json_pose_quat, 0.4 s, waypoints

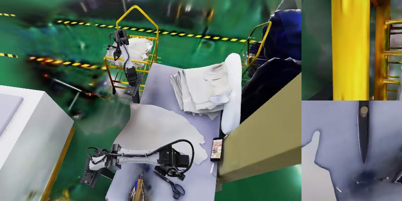R 413 -225 168, -1 -2 -100, -29 -96 2, 43. L -326 664 -113, -31 -34 -89, -14 94 -31, 22. Camera 387 -390 1143, -15 48 -86, 95 31 1
{"right": {"position": [0.413, -0.225, 0.168], "rotation": [0.012, 0.989, -0.144, -0.001], "gripper": 0.043}, "left": {"position": [-0.326, 0.664, -0.113], "rotation": [0.167, 0.045, -0.970, 0.169], "gripper": 0.022}}

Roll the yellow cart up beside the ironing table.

{"right": {"position": [0.413, -0.225, 0.169], "rotation": [0.012, 0.989, -0.144, 0.000], "gripper": 0.044}, "left": {"position": [-0.360, 0.590, -0.122], "rotation": [0.148, 0.068, -0.968, 0.191], "gripper": 0.000}}
